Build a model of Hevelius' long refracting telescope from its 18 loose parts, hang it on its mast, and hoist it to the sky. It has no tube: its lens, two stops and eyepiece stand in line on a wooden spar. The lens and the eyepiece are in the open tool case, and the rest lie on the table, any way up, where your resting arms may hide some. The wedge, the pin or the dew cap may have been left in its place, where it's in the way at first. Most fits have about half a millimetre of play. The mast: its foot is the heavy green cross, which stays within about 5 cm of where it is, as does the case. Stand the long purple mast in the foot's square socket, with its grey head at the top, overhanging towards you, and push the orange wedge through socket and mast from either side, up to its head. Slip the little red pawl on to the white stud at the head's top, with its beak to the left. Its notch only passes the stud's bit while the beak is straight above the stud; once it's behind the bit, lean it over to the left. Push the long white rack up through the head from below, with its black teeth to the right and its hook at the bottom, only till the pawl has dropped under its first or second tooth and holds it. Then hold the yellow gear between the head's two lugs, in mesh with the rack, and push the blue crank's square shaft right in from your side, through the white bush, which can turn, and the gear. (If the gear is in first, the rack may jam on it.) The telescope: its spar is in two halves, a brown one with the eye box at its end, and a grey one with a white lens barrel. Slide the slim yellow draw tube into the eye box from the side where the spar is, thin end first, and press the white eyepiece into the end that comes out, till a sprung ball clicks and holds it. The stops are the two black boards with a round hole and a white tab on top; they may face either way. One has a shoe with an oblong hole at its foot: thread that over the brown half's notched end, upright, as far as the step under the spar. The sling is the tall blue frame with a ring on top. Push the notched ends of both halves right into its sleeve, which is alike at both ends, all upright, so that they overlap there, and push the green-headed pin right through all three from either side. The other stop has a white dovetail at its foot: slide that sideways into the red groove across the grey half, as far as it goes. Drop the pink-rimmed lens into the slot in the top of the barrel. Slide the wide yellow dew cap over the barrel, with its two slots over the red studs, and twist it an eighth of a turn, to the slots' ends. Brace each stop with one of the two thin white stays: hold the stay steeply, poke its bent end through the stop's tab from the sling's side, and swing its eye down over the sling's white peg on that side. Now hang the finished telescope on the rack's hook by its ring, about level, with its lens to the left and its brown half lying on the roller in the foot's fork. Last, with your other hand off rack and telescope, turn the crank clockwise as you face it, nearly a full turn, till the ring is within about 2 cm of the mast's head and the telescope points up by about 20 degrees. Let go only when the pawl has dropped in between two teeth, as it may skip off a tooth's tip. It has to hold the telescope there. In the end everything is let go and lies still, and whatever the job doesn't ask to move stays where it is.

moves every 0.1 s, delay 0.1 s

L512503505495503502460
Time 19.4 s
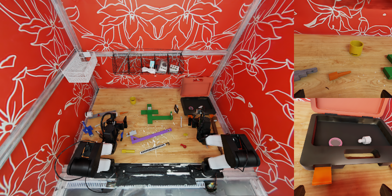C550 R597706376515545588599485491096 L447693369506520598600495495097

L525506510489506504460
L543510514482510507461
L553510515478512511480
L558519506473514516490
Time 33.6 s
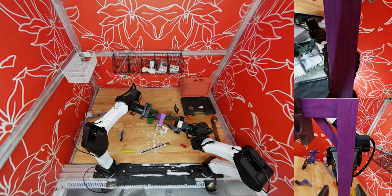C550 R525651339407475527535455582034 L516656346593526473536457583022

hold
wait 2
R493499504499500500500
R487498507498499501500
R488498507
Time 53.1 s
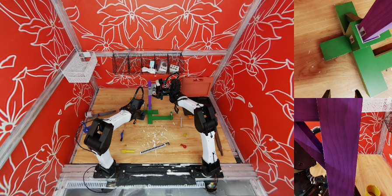C550 R501656396400501495495502600022 L489704379526585547594489467031

R501502498
R501505499
R501509499
R501509499
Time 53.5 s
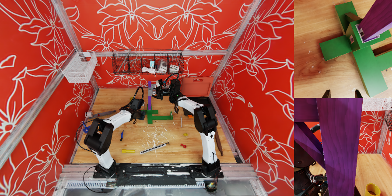C550 R501658396400501496496502600022 L489704379526585547594489467031

R501508499
R500508500
R500509500
R500509500
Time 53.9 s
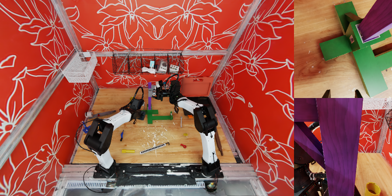C550 R501659396400501496496501600022 L489704379526585547594489467031

R500511501
R500512501
R500511501
R500508501
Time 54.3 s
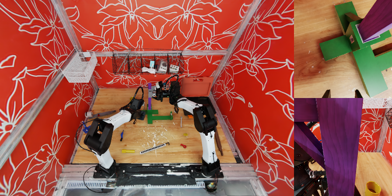C550 R501661396400501496496501600022 L489704379526585547594489467031

R500505500
R500504500
R500504500
R500503500
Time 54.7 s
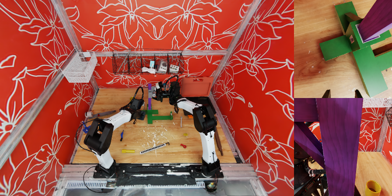C550 R501662396400501496496501600022 L489704379526585547594489467031

R500503500
R500502500
R500502501
R499502501
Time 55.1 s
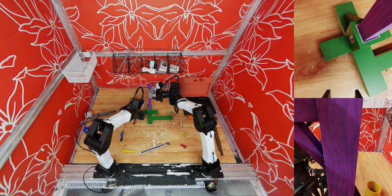C550 R501662396400501495495501600022 L489704379526585547594489467031

hold
hold
hold
hold
